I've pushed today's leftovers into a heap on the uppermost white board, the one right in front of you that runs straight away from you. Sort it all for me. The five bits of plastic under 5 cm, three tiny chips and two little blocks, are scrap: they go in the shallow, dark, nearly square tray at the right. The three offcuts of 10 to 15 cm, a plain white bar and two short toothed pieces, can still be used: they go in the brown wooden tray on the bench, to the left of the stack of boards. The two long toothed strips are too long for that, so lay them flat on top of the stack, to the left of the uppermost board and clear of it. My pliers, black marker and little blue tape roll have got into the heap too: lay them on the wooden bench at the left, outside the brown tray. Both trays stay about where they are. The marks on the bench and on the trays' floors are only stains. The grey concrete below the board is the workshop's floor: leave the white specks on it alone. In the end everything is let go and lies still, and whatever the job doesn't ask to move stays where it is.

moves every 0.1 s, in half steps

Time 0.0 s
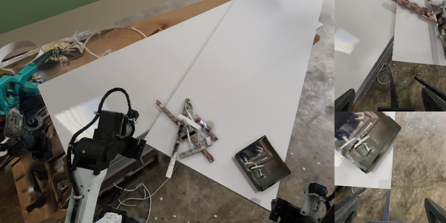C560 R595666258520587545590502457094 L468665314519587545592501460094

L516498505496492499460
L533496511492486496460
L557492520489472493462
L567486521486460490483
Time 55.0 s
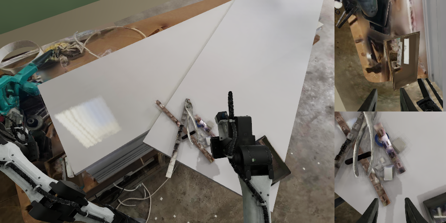C560 R546667314492587548599501515038 L370681302476596512591518537032

R486508529504498499500 L512464492502500506500
R488508529504500499500 L512464492502502506500
R491512519 L512468492
R495508512 L513468494
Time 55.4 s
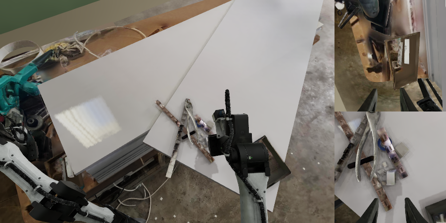C560 R544667316491587549599501516038 L370680302475596512591519537032

R500506506499500498500 L513470494
R503506503 L513474494
R503506503 L513476494
R501506504 L513476494
R501506504 L513476494
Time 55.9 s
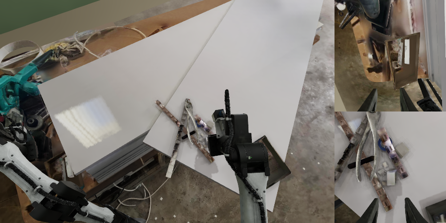C560 R544667316491587549599500516038 L370679302475596512591519538032

R501506504 L513476494
R501506504 L511478494
R503506503 L510482497
R503506503 L508486498
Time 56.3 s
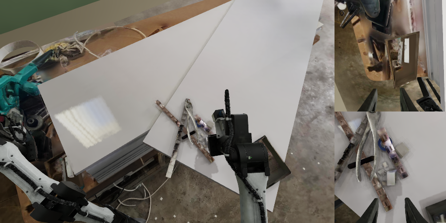C560 R544667316491587549599500516038 L370678301475596512591519538032

R501506504 L508488498
R501506504 L506488498
R503506503 L506488498
R501506504 L506488498
R501506504 L504488499
R501506504 L504488499
R503506503 L504488499
R503506503 L504488499
R501506504 L504488499
R503506503 L504488499
R503506503 L504490499
R500522508497500497500 L504490499
R500538515493500498500 L503490497
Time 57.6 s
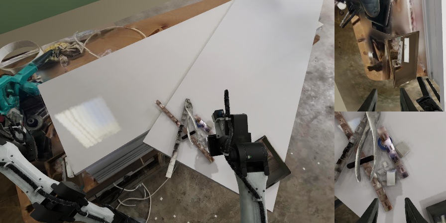C560 R544669316491587548599501516038 L371678301475596512591519538032

R499552523491500497500 L503490497
R497558530490500495500 L503490497
R496574535486500494500 L504492499
R495582531481500493500 L504492499
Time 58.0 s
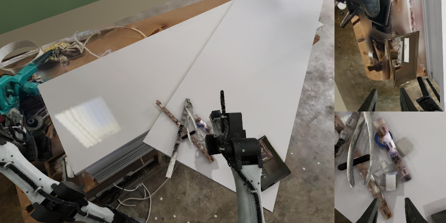C560 R544677318492590542599501517038 L371678301475596512591519538032

R498568526486502494500 L504492499
R498550521492502496500 L504492499
R499532517 L504492499
R499532517 L502494499
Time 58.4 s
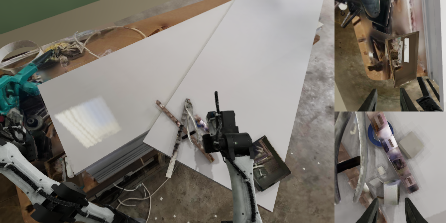C560 R543685321493593537599501517038 L371677301474596512591519538032

R499528517499502496500
R499516517
R500502513506502498500
R499494511508502498500
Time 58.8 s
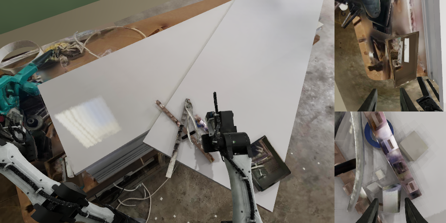C560 R543687322493593537599501517038 L371677301474596512591520538032

R500500506504500499500
R499496504
R501494502
R501494502
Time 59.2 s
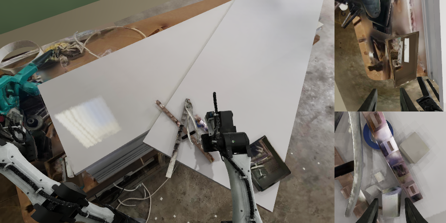C560 R543687322493592537599501517038 L371677301474596512591520538032

R500494500
R500494500
R500494500
R500494500
R500494500
R500494500
R500494500
R500490500
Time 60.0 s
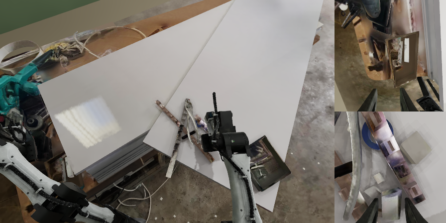C560 R543688323493593537599501517038 L371677301474596512591520538032

R500490500
R499488498
R499488498
R499490498502500499495
R499488498503500501495
R499488498503500501492
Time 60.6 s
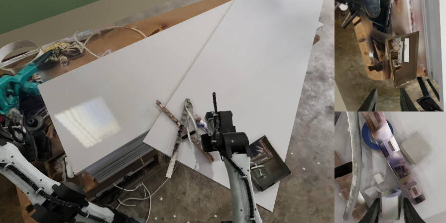C560 R543688323493593537599501517032 L371677301474596512591520537032

R499488498502500499492
R499488498502500499492
R499488498503500501492
R499488498503500501492
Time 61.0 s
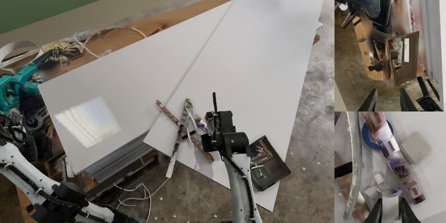C560 R543688323493593537599501517026 L371677301474596512591520537032

R499488498502500499495
R499490498502500499495
R501470491504500501506
R504452486507502502500
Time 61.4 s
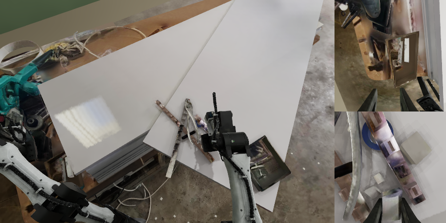C560 R543688323493592537599501517026 L371677301474596512591520537032

R508430485518502503500
R510410484526504504500
R508414479522502504500
R505428484514502504500
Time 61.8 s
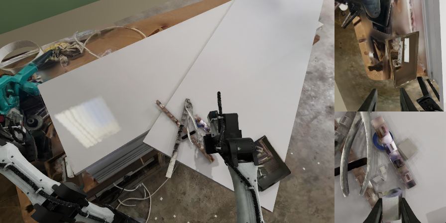C560 R543677320492589546599500517026 L371677301474596512591520537032

R501450491508500504500
R503462491503500503500
R500486494498500501500
R499502496496500499500
